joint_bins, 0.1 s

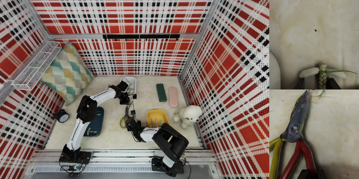R joints 52 97 33 17 22 29, 276 -49 15, 67 27 -69, 28 -95 -10, 13. L joints -29 139 113 -46 18 56, 447 -3 16, 10 -42 -90, -99 -6 -9, 29. Camera -72 -103 892, 61 5 -79, 8 -100 0

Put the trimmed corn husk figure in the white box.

128 128 128 128 128 128 0 128 128 127 128 128 128 40
